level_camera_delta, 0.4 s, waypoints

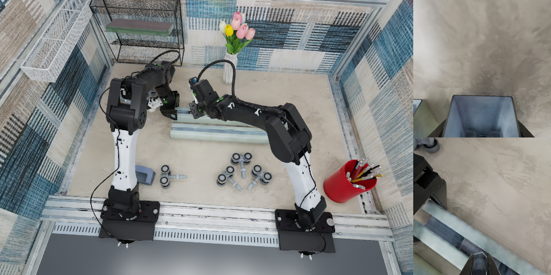R -27 786 618, -32 72 62, 89 -1 46, 11. L -121 850 625, 24 97 -2, 5 1 100, 55. Camera 877, 1 86 51, 100 -2 0

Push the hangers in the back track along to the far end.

R634488501504505494489 L500505500500500500490
